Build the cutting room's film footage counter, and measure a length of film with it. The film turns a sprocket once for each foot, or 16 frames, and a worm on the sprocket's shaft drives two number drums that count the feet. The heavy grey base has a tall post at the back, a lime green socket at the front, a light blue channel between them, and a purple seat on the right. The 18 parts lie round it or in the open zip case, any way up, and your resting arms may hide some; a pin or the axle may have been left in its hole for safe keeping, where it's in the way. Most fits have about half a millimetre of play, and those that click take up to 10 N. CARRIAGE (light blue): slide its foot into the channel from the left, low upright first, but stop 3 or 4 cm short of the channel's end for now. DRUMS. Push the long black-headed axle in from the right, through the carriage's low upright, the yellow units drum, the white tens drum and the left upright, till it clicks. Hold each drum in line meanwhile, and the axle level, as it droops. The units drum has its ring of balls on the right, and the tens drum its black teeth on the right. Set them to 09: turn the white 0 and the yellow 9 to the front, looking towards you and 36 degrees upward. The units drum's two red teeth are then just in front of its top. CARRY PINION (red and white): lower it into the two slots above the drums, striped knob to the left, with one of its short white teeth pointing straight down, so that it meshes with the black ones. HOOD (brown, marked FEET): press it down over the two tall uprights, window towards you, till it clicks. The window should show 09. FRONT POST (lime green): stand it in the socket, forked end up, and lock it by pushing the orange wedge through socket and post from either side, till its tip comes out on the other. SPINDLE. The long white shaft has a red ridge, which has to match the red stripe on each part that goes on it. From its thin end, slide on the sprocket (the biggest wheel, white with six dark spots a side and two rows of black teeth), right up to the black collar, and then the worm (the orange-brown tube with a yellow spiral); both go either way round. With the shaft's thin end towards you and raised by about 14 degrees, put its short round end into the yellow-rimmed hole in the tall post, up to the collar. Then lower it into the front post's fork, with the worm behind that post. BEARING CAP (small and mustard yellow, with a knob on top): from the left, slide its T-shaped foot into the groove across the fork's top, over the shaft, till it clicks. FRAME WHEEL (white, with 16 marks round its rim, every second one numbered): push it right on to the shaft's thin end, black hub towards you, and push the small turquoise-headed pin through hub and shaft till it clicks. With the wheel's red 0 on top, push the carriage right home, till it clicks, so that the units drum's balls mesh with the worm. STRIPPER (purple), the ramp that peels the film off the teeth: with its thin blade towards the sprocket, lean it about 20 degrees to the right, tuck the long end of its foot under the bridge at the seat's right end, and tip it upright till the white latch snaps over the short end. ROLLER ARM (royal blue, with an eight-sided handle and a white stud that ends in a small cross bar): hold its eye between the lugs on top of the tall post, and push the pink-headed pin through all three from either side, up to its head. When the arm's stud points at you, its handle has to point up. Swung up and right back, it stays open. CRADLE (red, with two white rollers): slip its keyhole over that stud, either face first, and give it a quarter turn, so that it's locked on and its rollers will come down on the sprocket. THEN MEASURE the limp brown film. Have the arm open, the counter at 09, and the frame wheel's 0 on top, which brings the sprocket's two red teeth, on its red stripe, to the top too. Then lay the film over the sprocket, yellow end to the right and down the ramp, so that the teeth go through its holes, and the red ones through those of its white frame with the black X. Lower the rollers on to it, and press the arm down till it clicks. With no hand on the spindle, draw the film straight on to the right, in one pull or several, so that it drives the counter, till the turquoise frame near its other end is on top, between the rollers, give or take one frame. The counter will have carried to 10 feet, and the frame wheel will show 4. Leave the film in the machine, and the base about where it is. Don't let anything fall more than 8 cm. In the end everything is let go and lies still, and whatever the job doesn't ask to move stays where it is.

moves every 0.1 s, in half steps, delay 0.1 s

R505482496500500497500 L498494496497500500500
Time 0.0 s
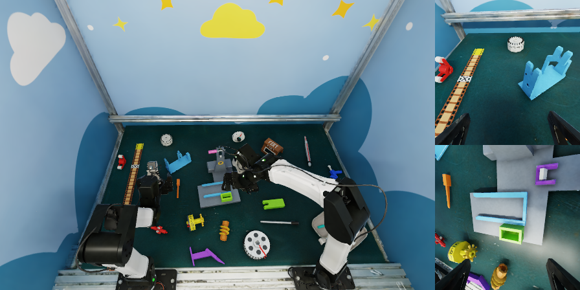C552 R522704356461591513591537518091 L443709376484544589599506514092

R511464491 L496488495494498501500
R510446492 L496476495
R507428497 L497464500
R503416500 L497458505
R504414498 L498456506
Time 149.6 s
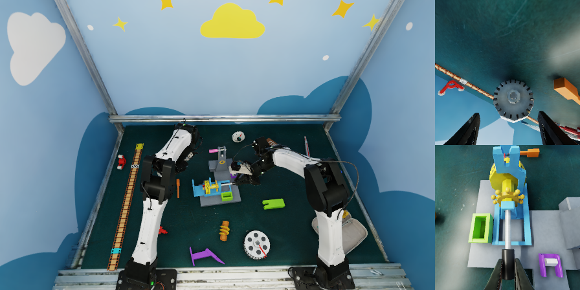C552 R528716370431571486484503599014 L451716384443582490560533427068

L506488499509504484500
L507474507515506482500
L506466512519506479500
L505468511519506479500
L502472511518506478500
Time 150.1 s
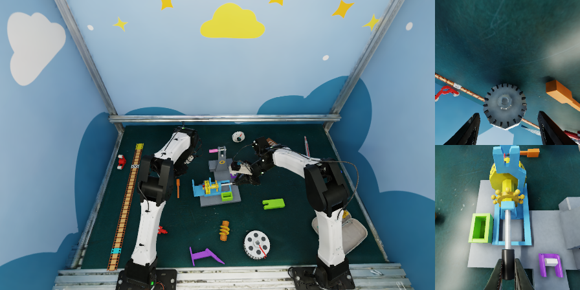C552 R528716370431571486484503599014 L452717382448585494560532426068

L500478510518506478500
L499478512518506478500
L501478513518506478500
L502476514519506479500
L501476513521506478500
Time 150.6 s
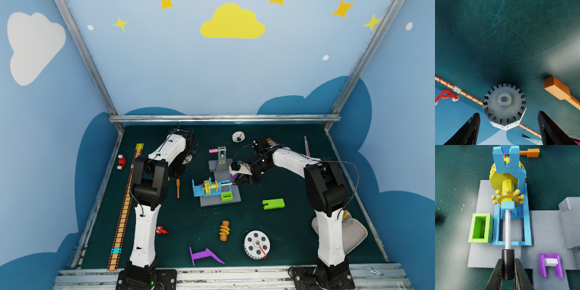C552 R528716370431571486484503599014 L451717382454589500560531426068

L501476513521506478500
L500476514521508478500
L501476516521508478500
L502478514521508478510
L502476514521508478510
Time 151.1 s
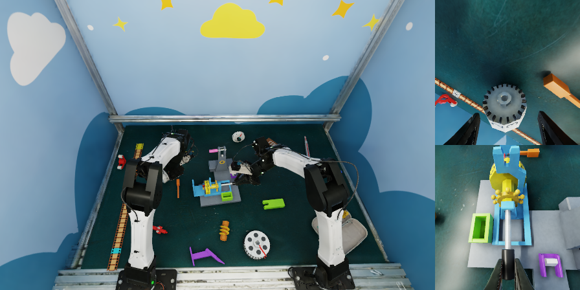C552 R528716370431571486484503599014 L450717381461592507561531427071

L501476516521508478507
L501474516522508479500
L501476516522510479500
L503476517522510479500
L503476517523510477500
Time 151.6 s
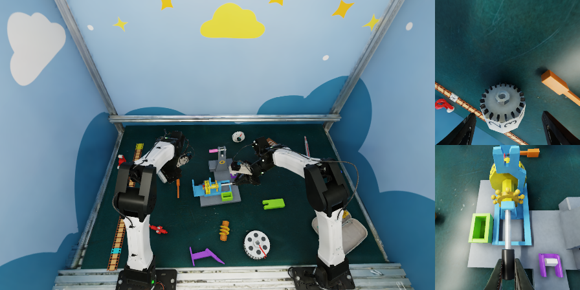C552 R528716370431571486484503599014 L450717380469594513561530427078

L502474518523510477500
L503474517523510477500
L503472520523510477500
L505474518525510478500
L505474518525512478500
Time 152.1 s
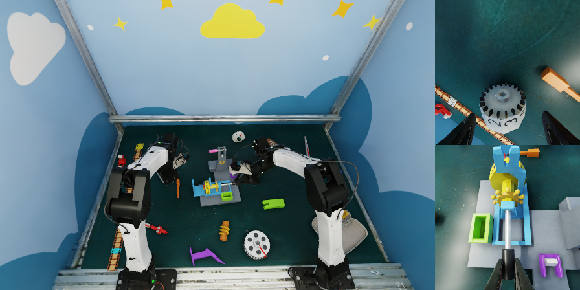C552 R528716370431571486484503599014 L448717379477595521561530427078

L505474518525512478500
L505472521526512477500
L502470521526512477500
L503470520526512477500
L507468522524510483500
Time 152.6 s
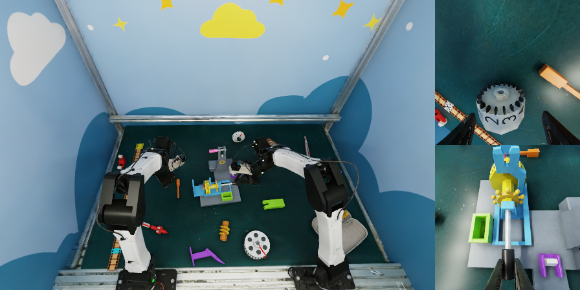C552 R528716370431571486484503599014 L447718378487595527562530427078

L508470523519508487500
L510470524517508490500
L508470520516506492500
L506472519516506492500
L504474515512504494500
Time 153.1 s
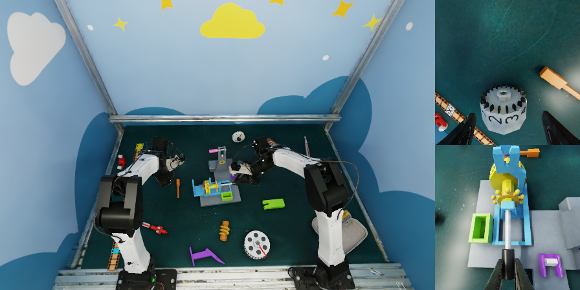C552 R528716370431571486484503599014 L448716380491594533561531427078

L503484510508502496500
L502494504
hold
hold
L497502498502502497500
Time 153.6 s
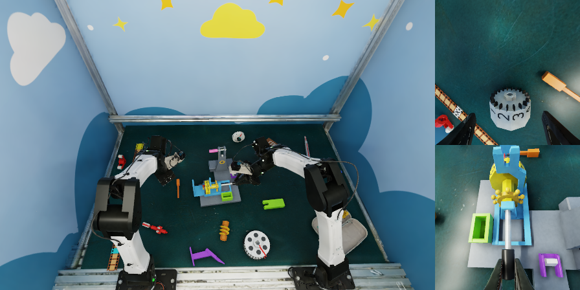C552 R528716370431571486484503599014 L449714381493593536561533428078

L495502497506504492500
L493502495510504490500
L497498498511506488500
L500496503512508489500
L502496504514508488500
